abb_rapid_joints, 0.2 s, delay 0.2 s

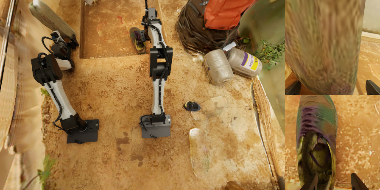R joints 1 140 125 -47 -5 -9, 587 -207 72, 46 10 -88, 19 -98 -1, 48. L joints 16 153 89 64 14 -11, 642 366 47, 100 3 0, 3 -98 19, 93. Camera -10 -123 744, 25 -5 -97, -6 -100 3
T_ROB_R: MoveAbsJ [0.7,140.2,125.2,-47.3,-5.4,-8.7], vmax, fine, tool0;
T_ROB_R: g_MoveTo 47.5;
T_ROB_L: MoveAbsJ [15.7,153.0,89.3,63.9,14.0,-11.2], vmax, fine, tool0;
T_ROB_L: g_MoveTo 92.6;

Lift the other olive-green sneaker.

T_ROB_R: MoveAbsJ [1.5,141.6,116.7,-34.5,-4.4,-6.7], vmax, fine, tool0;
T_ROB_R: g_MoveTo 48.1;
T_ROB_L: MoveAbsJ [18.4,143.1,73.1,73.4,16.9,-13.8], vmax, fine, tool0;
T_ROB_L: g_MoveTo 93.8;
